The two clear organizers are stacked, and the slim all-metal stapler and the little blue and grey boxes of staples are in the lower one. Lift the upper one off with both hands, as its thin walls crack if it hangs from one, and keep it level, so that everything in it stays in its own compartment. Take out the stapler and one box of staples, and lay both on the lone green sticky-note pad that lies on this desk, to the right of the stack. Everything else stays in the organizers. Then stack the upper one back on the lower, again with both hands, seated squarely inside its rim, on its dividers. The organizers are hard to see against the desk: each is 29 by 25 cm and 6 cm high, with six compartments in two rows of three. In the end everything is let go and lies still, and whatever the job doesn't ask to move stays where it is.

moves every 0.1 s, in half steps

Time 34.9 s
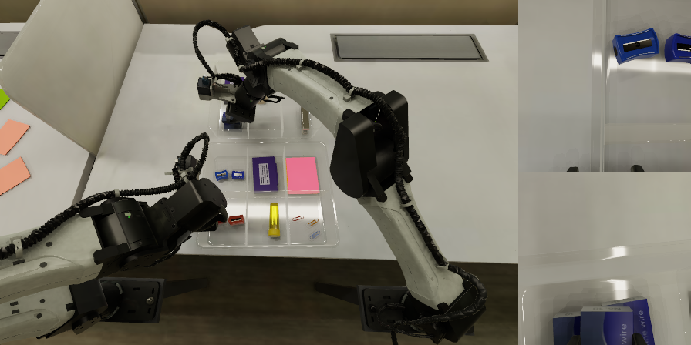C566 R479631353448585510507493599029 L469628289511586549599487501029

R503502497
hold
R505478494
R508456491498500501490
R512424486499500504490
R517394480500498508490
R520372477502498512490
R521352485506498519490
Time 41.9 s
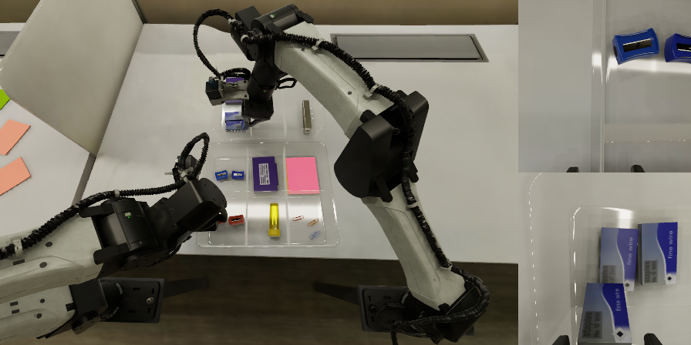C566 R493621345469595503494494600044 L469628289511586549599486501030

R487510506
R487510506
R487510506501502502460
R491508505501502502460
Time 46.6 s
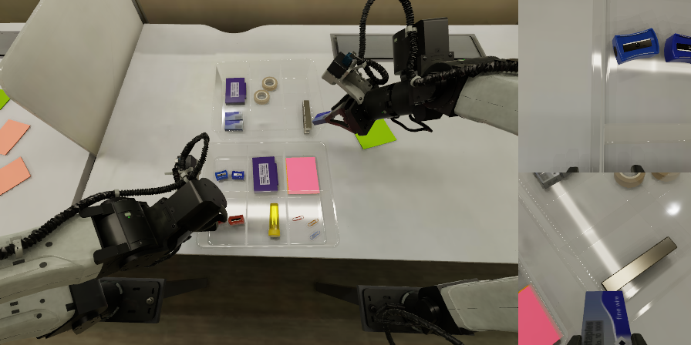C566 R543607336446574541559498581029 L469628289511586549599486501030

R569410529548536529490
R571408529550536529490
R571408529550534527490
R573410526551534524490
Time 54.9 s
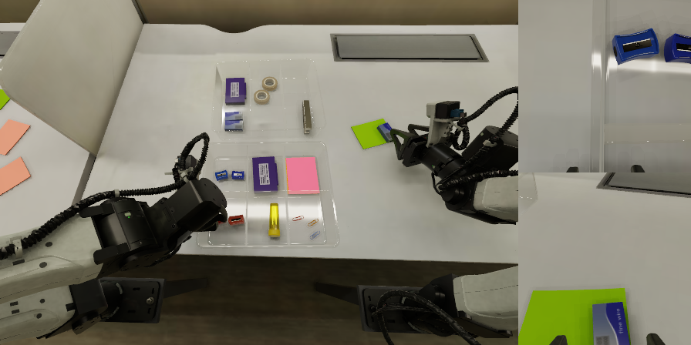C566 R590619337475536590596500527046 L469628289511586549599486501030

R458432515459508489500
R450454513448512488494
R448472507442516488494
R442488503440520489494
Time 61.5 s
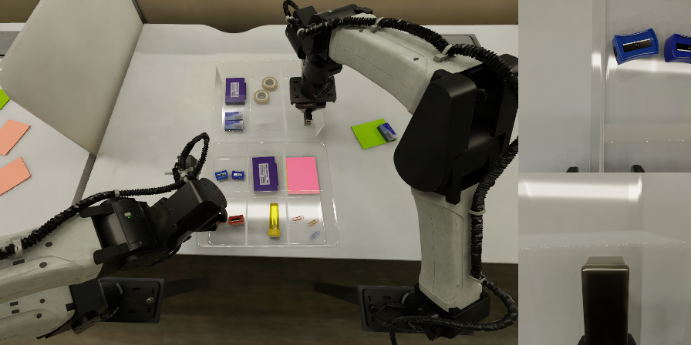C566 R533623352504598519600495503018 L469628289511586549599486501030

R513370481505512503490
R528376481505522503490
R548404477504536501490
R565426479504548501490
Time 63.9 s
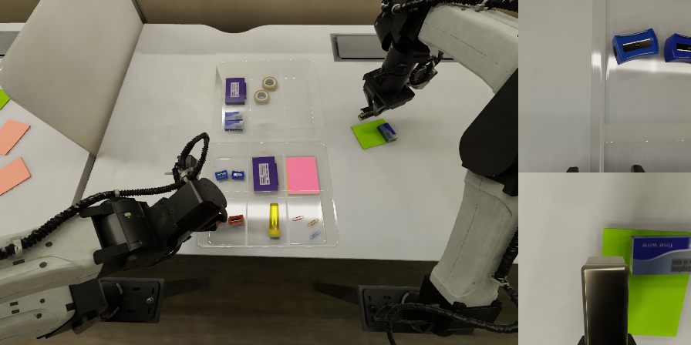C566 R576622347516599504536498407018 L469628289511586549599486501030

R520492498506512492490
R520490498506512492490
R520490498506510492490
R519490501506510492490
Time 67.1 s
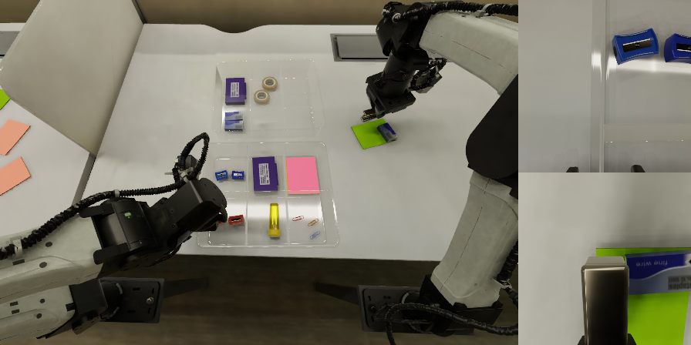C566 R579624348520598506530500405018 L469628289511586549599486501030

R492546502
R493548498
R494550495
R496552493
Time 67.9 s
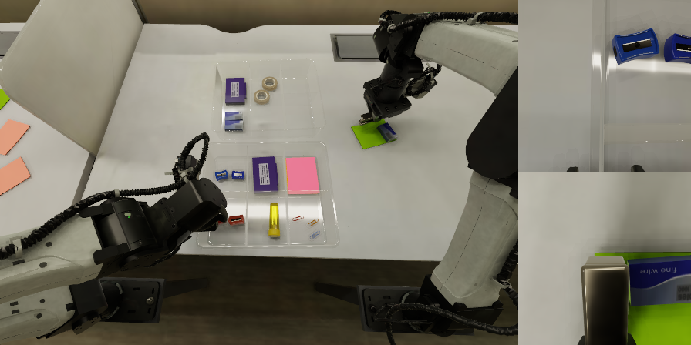C566 R579628347520598507530501405018 L469628289511586549599486501030

R495534497
R494534495
R494534495
R496532495
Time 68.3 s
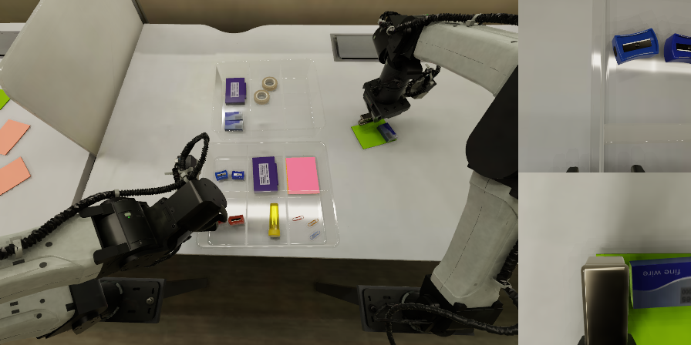C566 R579629347520598507530501404018 L469628289511586549599486501030

R496528495494498500520
R496520495496498501520
R495510497498498501517
R497504497
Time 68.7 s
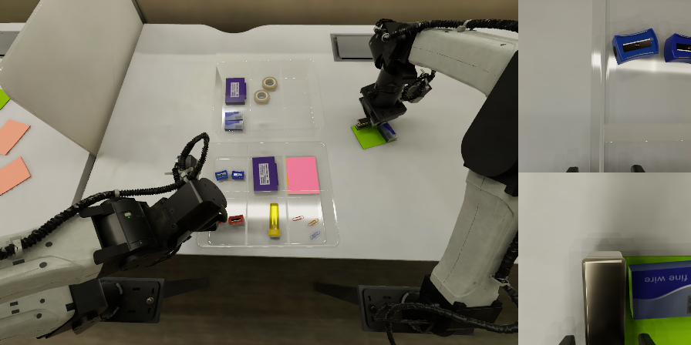C566 R579632347520598506530500405037 L469628289511586549599486501030

hold
hold
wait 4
R499476498
R501452498
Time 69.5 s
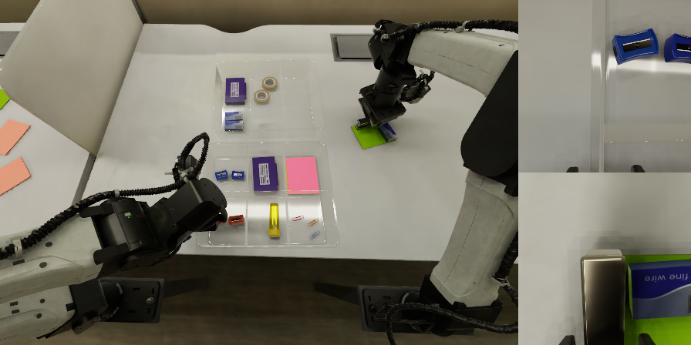C566 R579632347520598505530499405037 L469628289511586549599486501030

R499424498
R500398500
R498380499
R497376489502496499500
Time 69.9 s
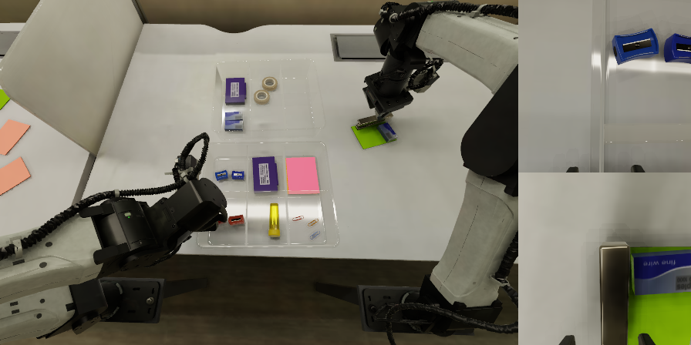C566 R579623348520598506530500405037 L469628289511586549599486501030

R485386463504484499500
R473394443506472498500
R461412424511458497500
R456432421516450497500
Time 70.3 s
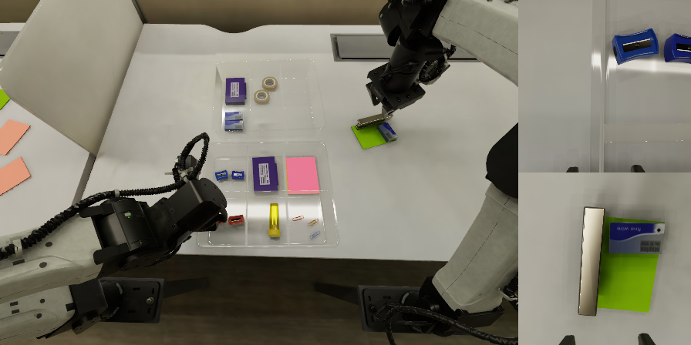C566 R574612339519598509542500409037 L469628289511586549599486501030

R455454428520448496500
R455464447526446496500
R453468456530446497500
R454466457531446499500
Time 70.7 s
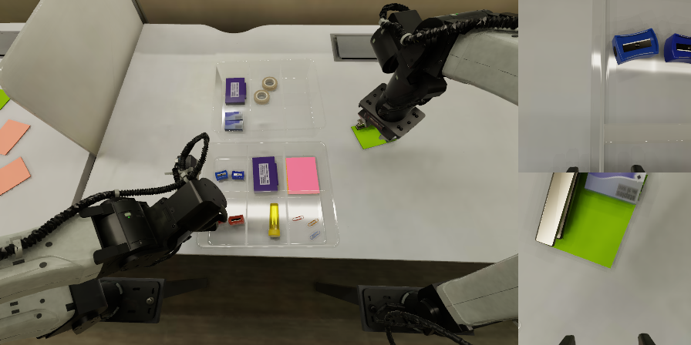C566 R567611324517597517565502424037 L469628289511586549599486501030

R454462459533446498500
R453462462534446500500
R450464459534446500500
R449468457531446499500
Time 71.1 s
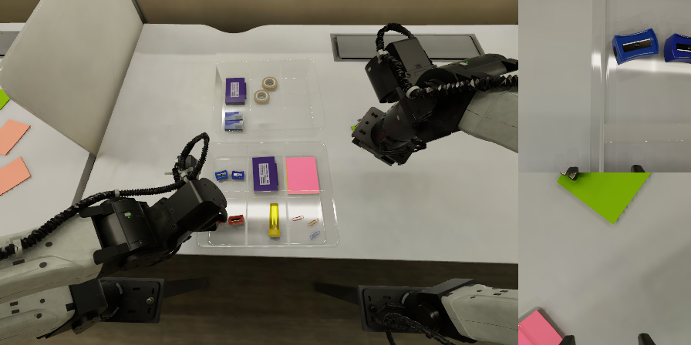C566 R560610312511595529583507445037 L469628289511586549599486501030

R447468455529446500500
R447468455529446500500
R448470453530448502500
R450470452530450502500
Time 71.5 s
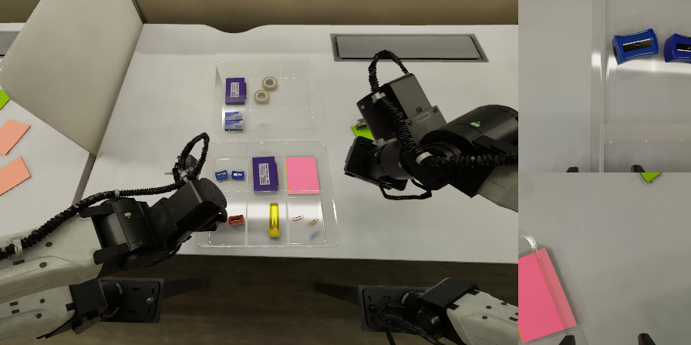C566 R552610301502592539595510471037 L469628289511586549599486501030

R465472475526464503500
R466476483523468501500
R467482489523470501500
R466488483521470502500
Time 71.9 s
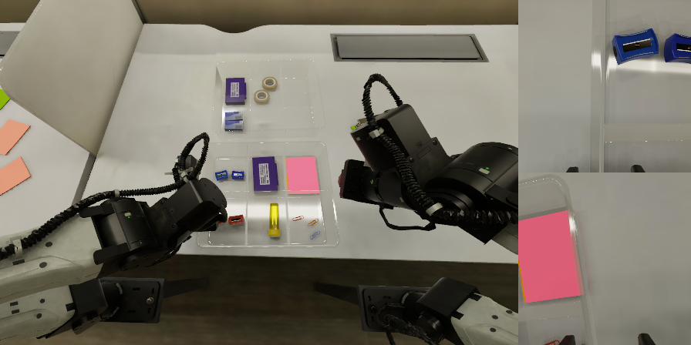C566 R547610294494590543599511490037 L469628289511586549599486501030

R475480495522478504500
R481484514520488504500
R485490525518494505500
R485494527518494503500
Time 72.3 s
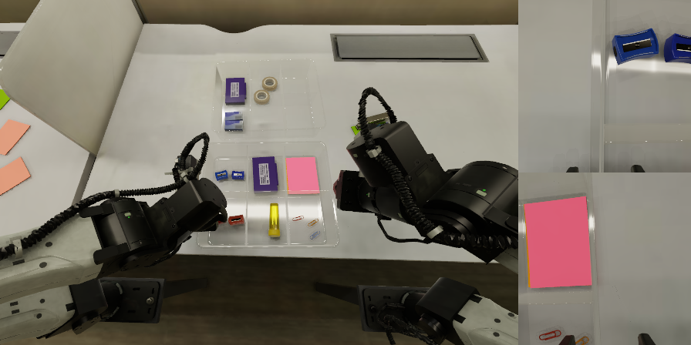C566 R545612292491589545599512498037 L469628289511586549599486501030

R487496527516496504500
R487498527516496504500
R487498527513496502500
R487498525513496502500
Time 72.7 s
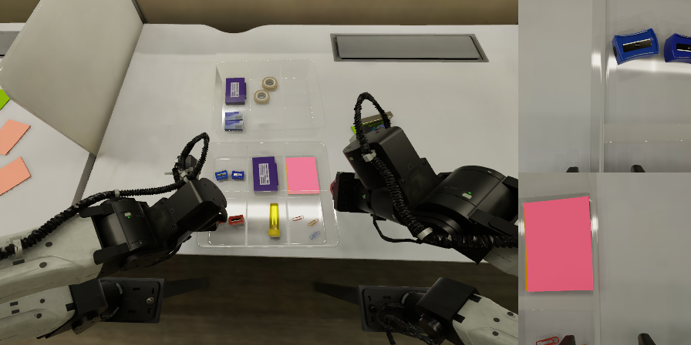C566 R544614293490589545599511500037 L469628289511586549599486501030

R487496525514496504500
R488492522514498504500
R490486522514498504500
R490482522512498505500
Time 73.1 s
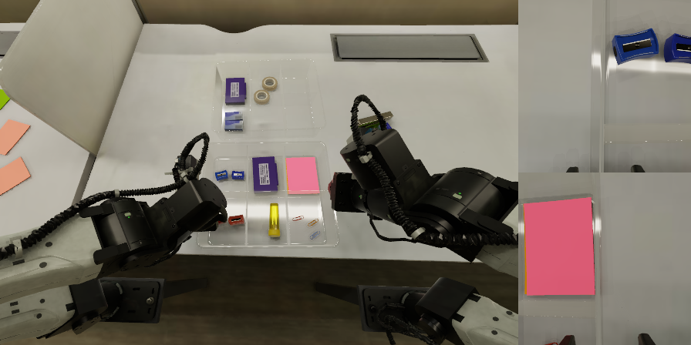C566 R544616294489588546599512501037 L469628289511586549599486501030

R491482519511498503500
R493484517511498503500
R493484517511500503500
R494484516509500503500
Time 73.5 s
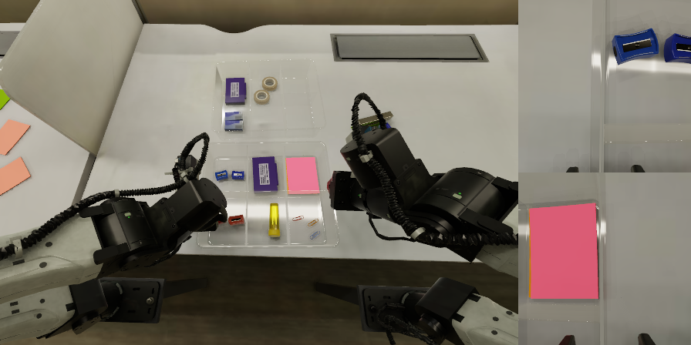C566 R543615295488587548599512502037 L469628289511586549599486501030

R495488512507500502500
R498490509
R500492506
R499492504
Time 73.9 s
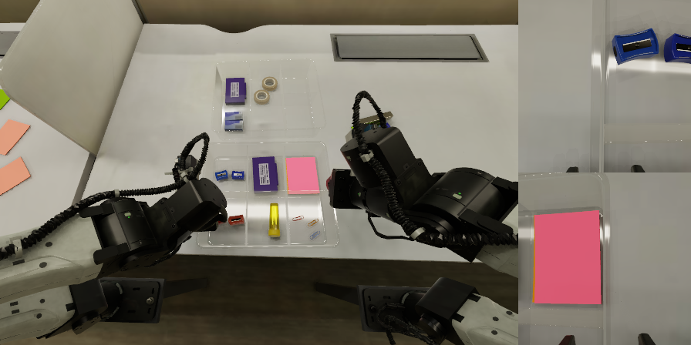C566 R543615296488586549599513502037 L469628289511586549599486501030

R501494502
R501494502
R499494502
R498494501
R498494501
R499494502
R501494502
R498496501
R498496501
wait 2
R495514512
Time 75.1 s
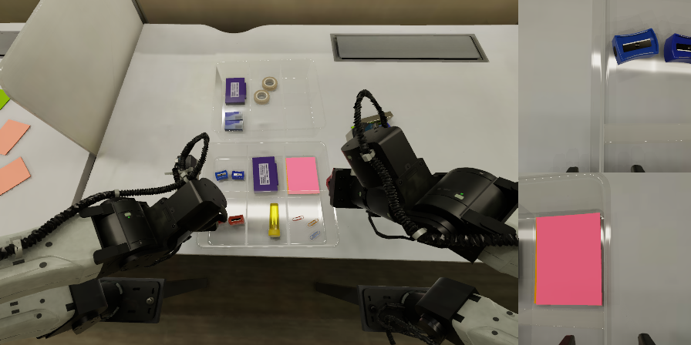C566 R543614296488586550599513502037 L469628289511586549599486501030

R492534521
R490548528500500500493
R492560528499500498493
R497558524
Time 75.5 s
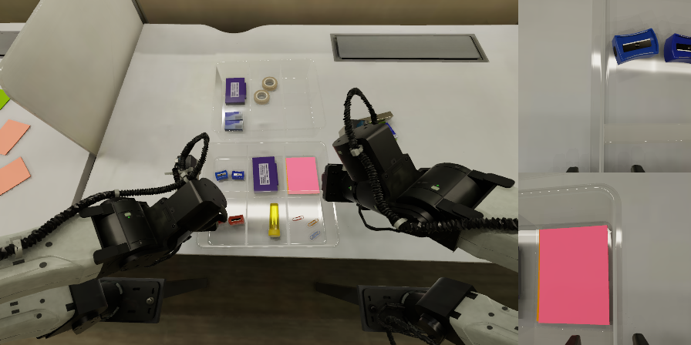C566 R540617301487585552599514502031 L469628289511586549599486501030

R500556515
R503550510498498499494 L500500500500500500494
R504548505496498499494 L500500500500502500494
R505548503493498498500
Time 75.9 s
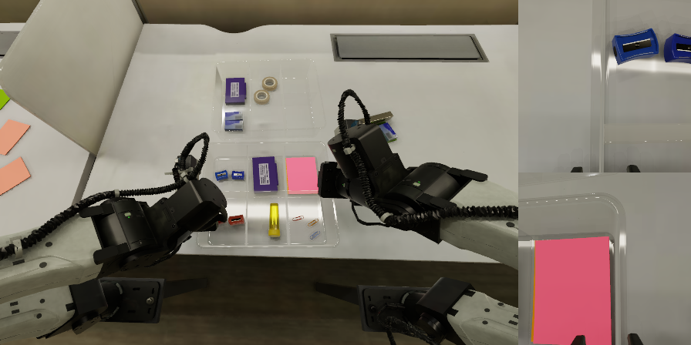C566 R539621304487584553599514502025 L469628289511586549599486501025

R504548501493498498500
R503550497493498498500
R503548497493498498500
R506546492491498498500
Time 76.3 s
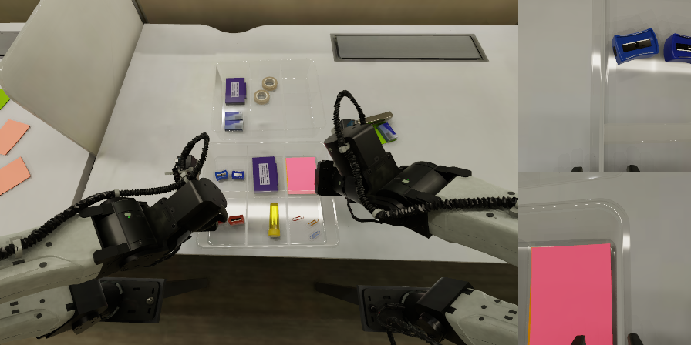C566 R539623306487583554599514502025 L469628289511586549599487501025

R507540489491498498500
R509536487491498498500
R508536485491498497500
R509538483491498497500
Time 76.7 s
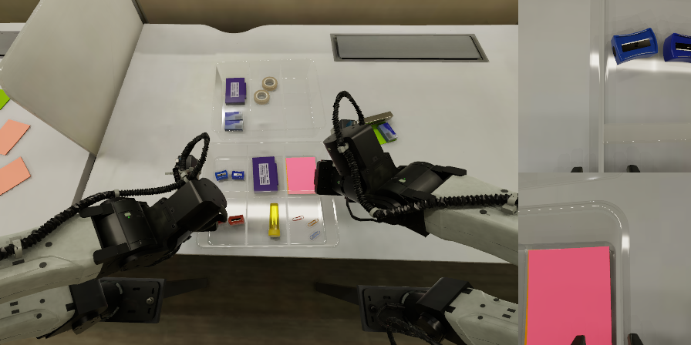C566 R539625306488584553599513502025 L469627289511586549599487500025

R507532483491498498500
R503518491494498500500
R498504499498498501476 L500502500500498500475
R496500501500500500476 L500502500500498500475
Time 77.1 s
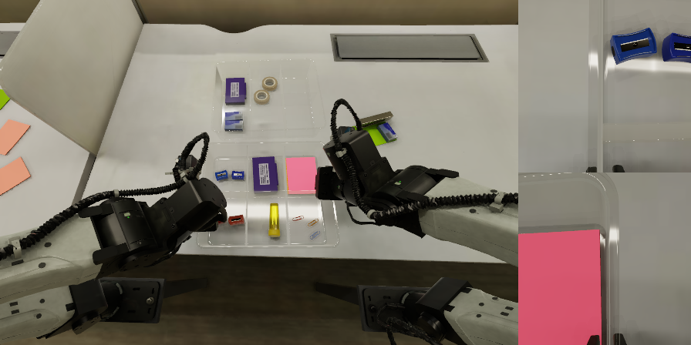C566 R540628304488586550599512502006 L469627289511586549599487500006

R498498501500500500492 L500502500500498500491
R494498500
R496498499
R496498499
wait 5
R499472502 L502476501
R499448502 L502452501
R498416501 L502420501
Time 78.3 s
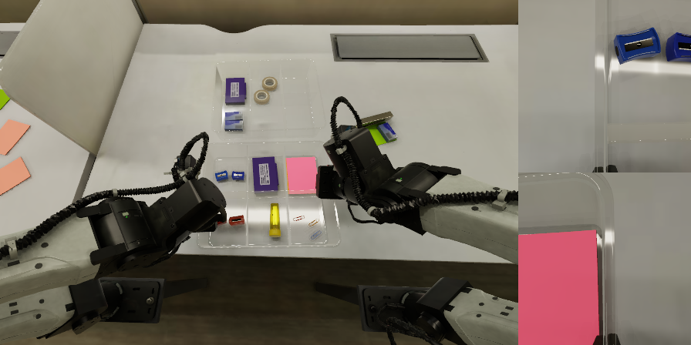C566 R541626304489587549599511502003 L469626288511587548599487501002

R498390501 L501392504
R499374504505500503499 L500376508
R497372505506500505499 L500374508506502500499
R497386520506500505499 L499388525506502500499
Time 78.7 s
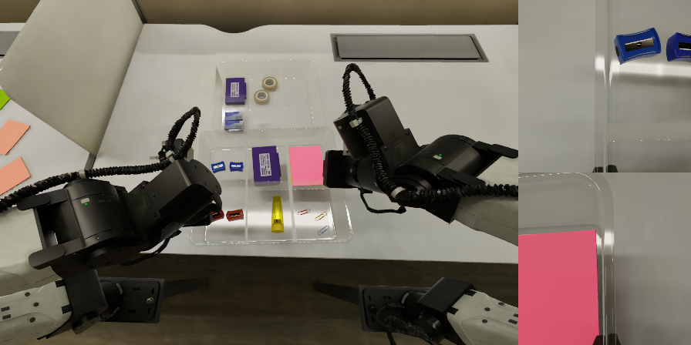C566 R541611305490587548599510503003 L470611288511587547599486502002

R495398533506502505499 L499400540506502500499
R496426557506502505499 L502428562504504501499
R493454575 L502454577
R492480586 L503478587
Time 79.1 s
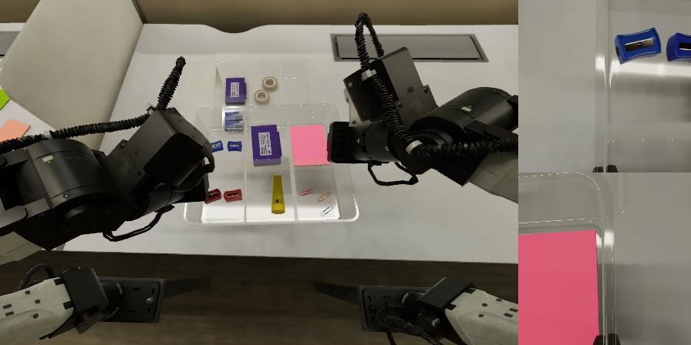C566 R541603313490587548599511503003 L469603297511587547599486503002

R492484590504498505499 L506484590
R493476596508498506499 L506480598508504500499
R492470600512498505499 L506476603513504500499
R491470603512498505499 L505474607513504500499
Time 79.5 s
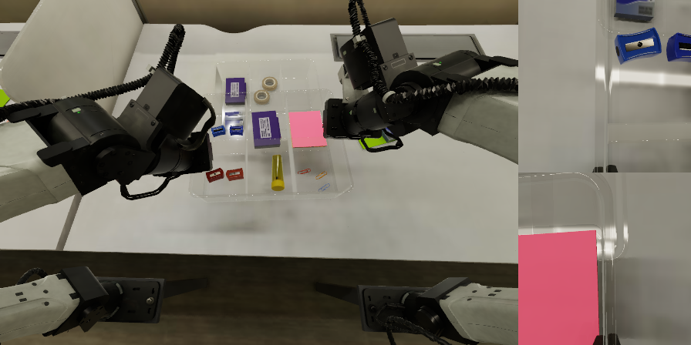C566 R541604326490588546599510503003 L470604309511589545599486503002

R491472603512500505499 L505474607513504500499
R493472602512500505499 L505474607513504500499
R493472602510500505499 L506476605511504501499
R492472600510500505499 L506476605511504501499
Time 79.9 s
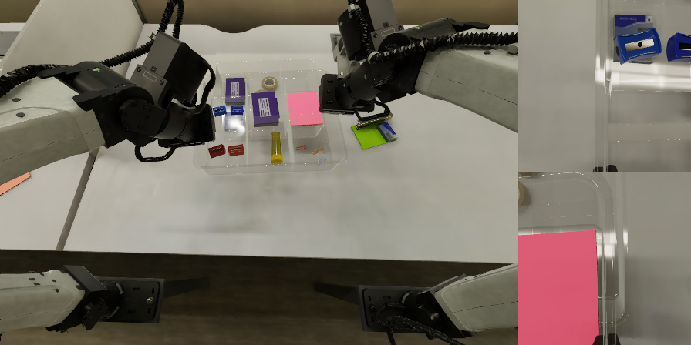C566 R541604342489588547599511503003 L470604324510588546599487504002

R494474598510500505499 L506476603511506501499
R495476593507500504499 L506478598508506500499
R496476593507500504499 L506480596508506500499
R496476593506500505499 L508480598508506500499
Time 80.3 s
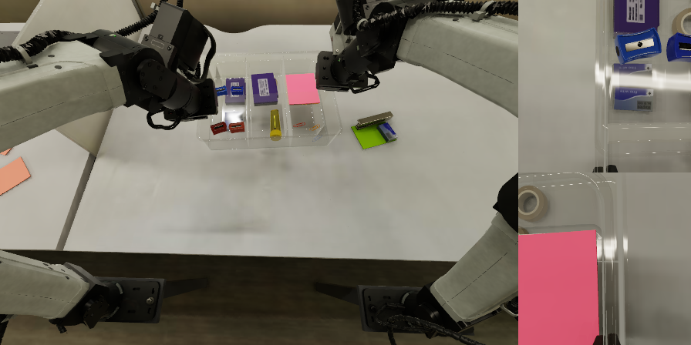C566 R541605357488587548599511504003 L470604339509587548599487504002

R497478587505500503499 L509482593506506500499
R497480559 L507482567506506498499
R495486547 L506484555504506499499
R498490542 L504488547502506499499
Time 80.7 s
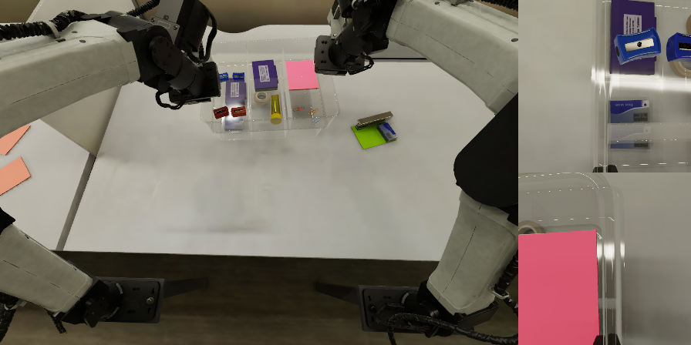C566 R541604368488586549599511505003 L470605350510587549599486504002

R497490547 L505488553502506501499
R496492537 L506488542502506501499
R497500520 L504496526
R497504511 L501500516
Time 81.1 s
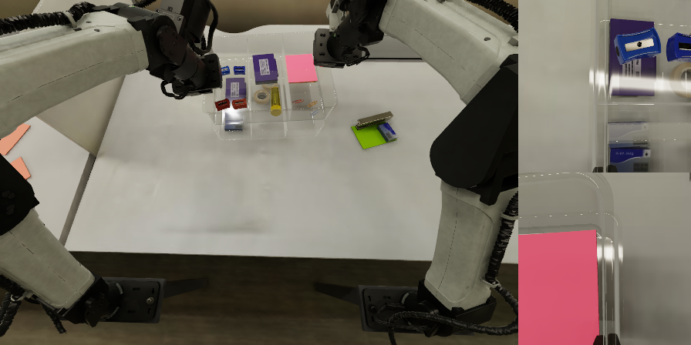C566 R541606374488586549599511505003 L470606356510587549599486504002

R498506509 L500502515
R497506511 L503504516
R498506513 L503504518504506501499
R496506516 L502504522504506501499
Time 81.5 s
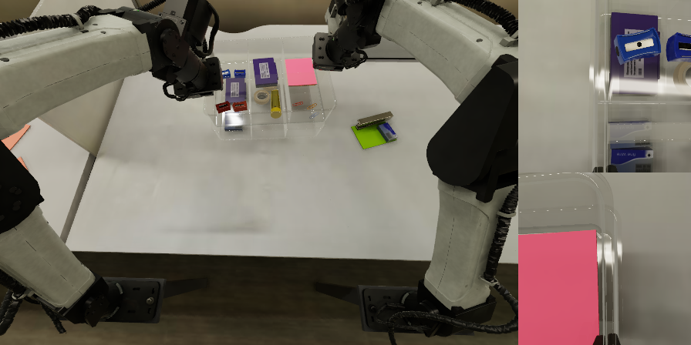C566 R541608374488587547599511504003 L471608356510588547599486504002

R497506518506502505499 L502506522506506500499
R495502518506502505499 L502500522506504500499
R494496516506502505499 L502494520507504502499
R494496514506502505499 L501494516507504502499
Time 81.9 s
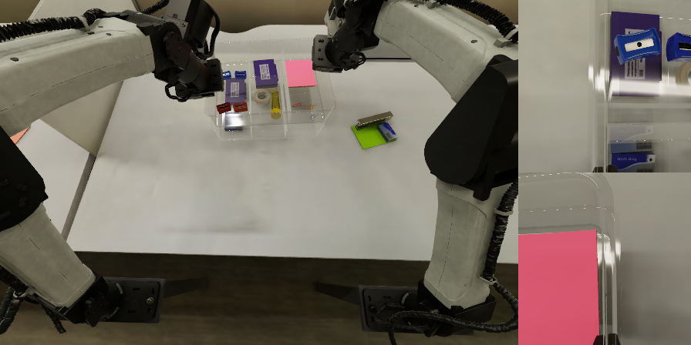C566 R542610374488587547599511504003 L471610357510588547599486504002

R496492514506502505499 L501492516506504500499
R496490514506502505499 L501490516506504500499
R493490512506502505499 L501490516506504500499
R493492512506502505499 L503490516506504500499
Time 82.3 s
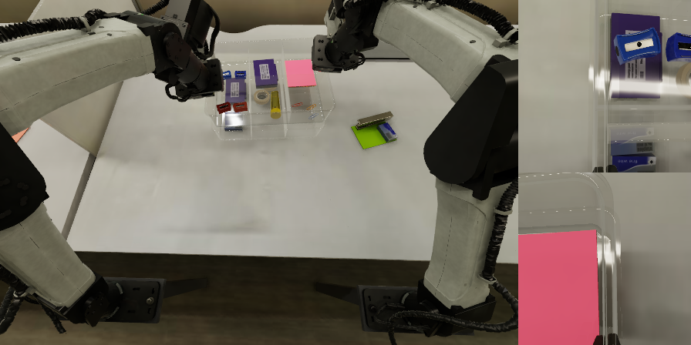C566 R541610375488587548599511504003 L471610357510587547599486504002

R495490510505502503499 L502490512506504500499
R496490507 L503490510504504501499
R497490505 L504490507
R499492502 L503492503
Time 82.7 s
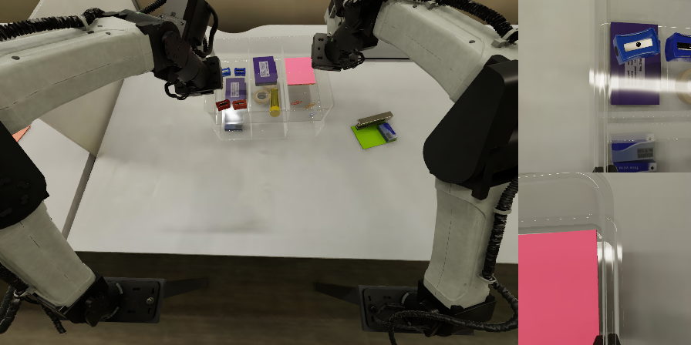C566 R541609376488586549599512504003 L470609359511586549599486502002

R498496501 L502496501
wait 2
R500508500 L500508500
R501516502 L501516502
R501522504 L501522502
R501524504 L502524501
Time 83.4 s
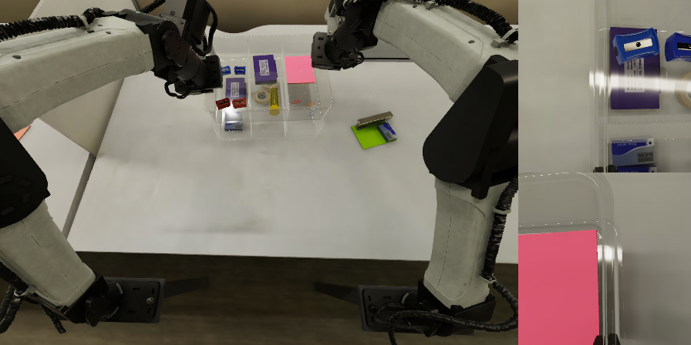C566 R541609377488586550599512504003 L470609360511586550599486502002

R500528500 L501528498
R501530498 L502530493
R500536494 L501534489
R500538492 L500536487
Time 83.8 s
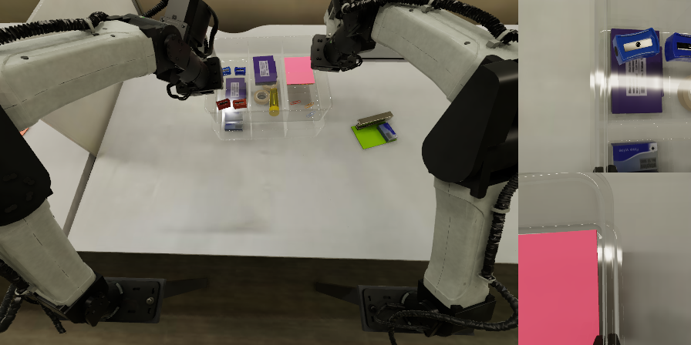C566 R541612377487585551599513504003 L470611360511586550599487502002

R502530491 L502532487
R502520493 L503524489
R502516493 L503520489
R502516493 L503520489
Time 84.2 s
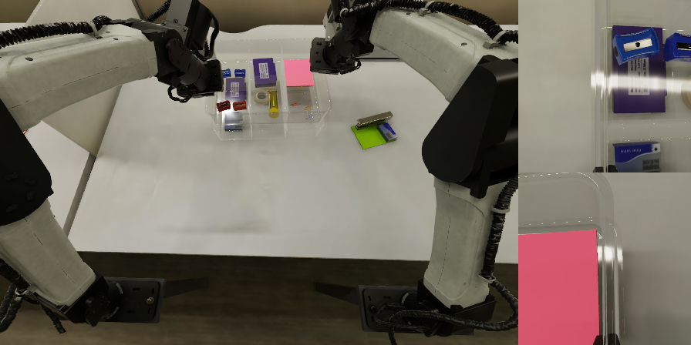C566 R541613377487585551599513504003 L470612360511586550599487502002

R502516491 L503518489
R502514491 L503518489
R504508493 L503514491
R505502494 L503508491
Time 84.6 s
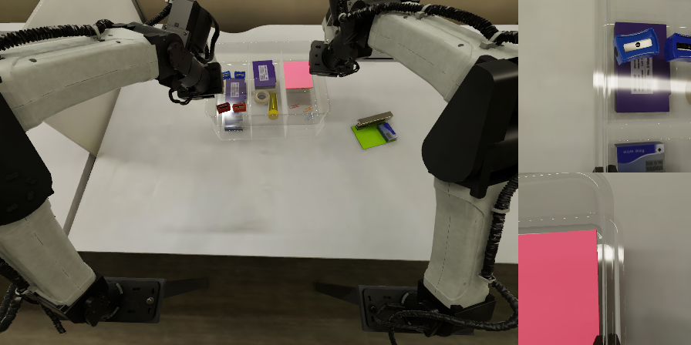C566 R541614377487585550599513504003 L470614360510586550599487502002

R505502494 L503508491
R504502493 L503508491
R504502493 L502506491
R502502493 L501506489
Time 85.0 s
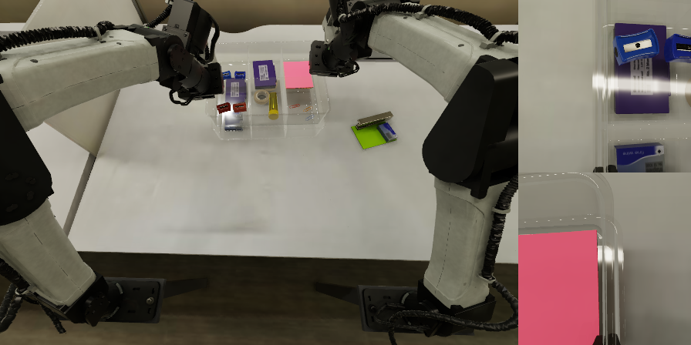C566 R541615377487585551599513504003 L470614360511585551599487502002

R502502493 L501506489
R502502493 L501504489
R502502491 L501504489
R502502493 L501504489
R502502493 L501504489
R503502491 L500502487
R503500489 L502500485
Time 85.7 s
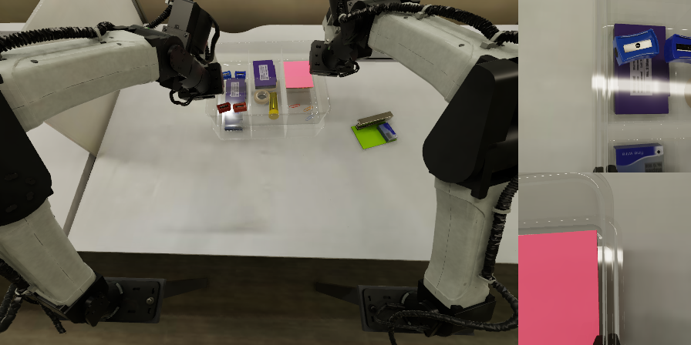C566 R541614377487585551599513504003 L470614361511585551599486502002

R505500488 L502502485
R503500489 L500502487
R502500491 L498502488
R502500491 L499502490
R502500491 L499502490
R502500491 L499502490
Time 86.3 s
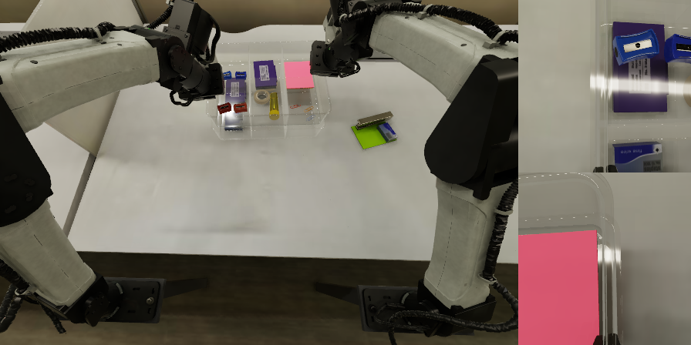C566 R541614377487585551599512504003 L470614360511585551599486502002

R502500493 L499502490
R500500494 L499502490
R499500496 L498500494
L498500494
L498500494
L499500496
L499500496
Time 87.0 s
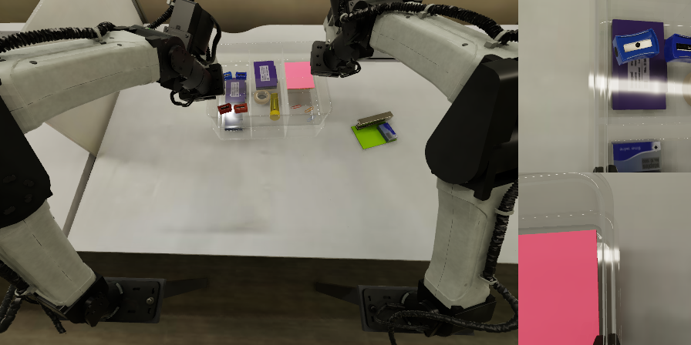C566 R542614376488585550599512504003 L471614359511585551599486502002

hold
hold
R498500501501498502531 L499500498498498501529
R498500501501498502531 L498502499498498501529
R497498503502498501520 L497496505502498499520
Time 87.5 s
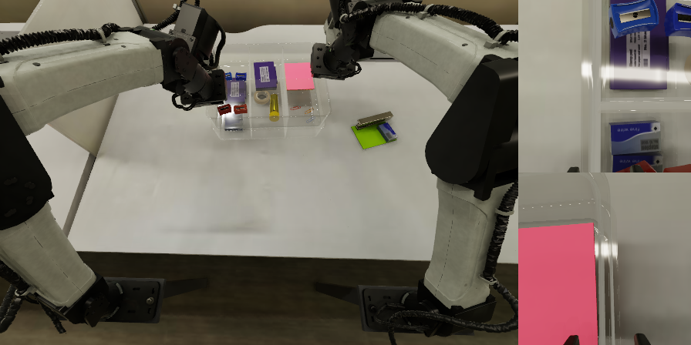C566 R542615375488587548599513503032 L472616355510589545599487502029

R498494507 L489488526510498499500
R498494509 L488488529512496498500
R498494509 L492486528512498498500
R501478502 L491470517512498498500
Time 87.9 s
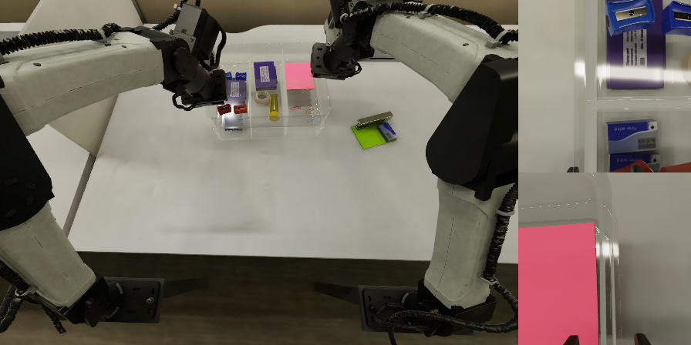C566 R542615375487587548599513503032 L472615355511588546599487502029

R505462494 L489454503510498499500
R507444488 L488438487508498500500
R510428484 L486424475506500500500
R512420484 L485422463
